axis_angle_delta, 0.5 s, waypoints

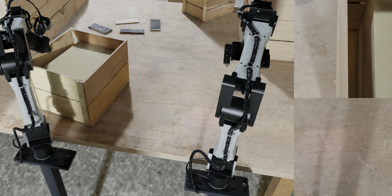R 276 -348 316, 47 1 -88, 0 -100 -1, 94. L 407 449 213, 65 -15 -74, -22 -98 0, 8. Camera -586 -181 855, 75 14 -64, 19 -98 0

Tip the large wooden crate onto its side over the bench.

right position: 0.0 0.0 0.0
left position: -4.5 7.7 -0.4; rotation: 0.33 0.26 0.91 15.6; gripper: 0.0
